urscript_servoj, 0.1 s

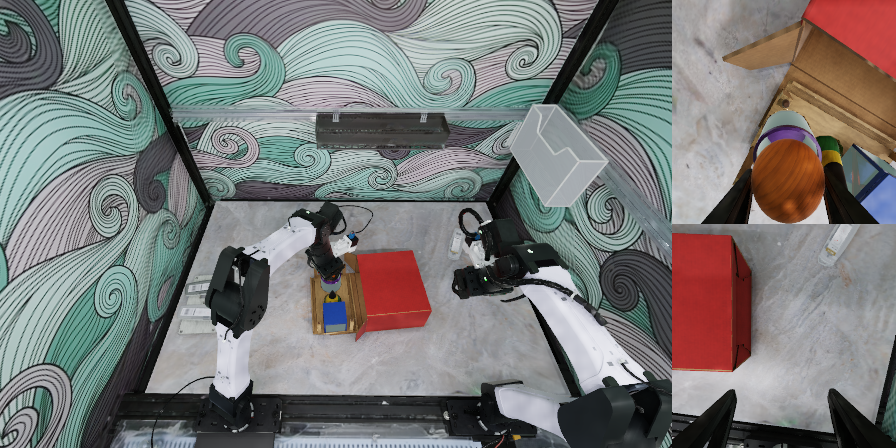R joints 7 71 68 -67 0 -1, 259 -269 201, 34 5 -94, 14 -99 0, 76. L joints -29 115 93 -59 4 25, 363 94 99, 10 -14 -99, -81 -59 0, 55. Camera -122 68 884, 65 1 -76, 1 -100 0
servoj([0.1277, 1.2413, 1.1804, -1.1768, -0.0037, -0.0153]) # right
rq_move(47) # right
servoj([-0.4997, 2.0076, 1.6303, -1.0371, 0.0612, 0.4390]) # left
rq_move(104) # left

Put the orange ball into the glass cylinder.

rq_move(45) # right
servoj([-0.5002, 2.0077, 1.5940, -0.9988, 0.0582, 0.4213]) # left
rq_move(123) # left
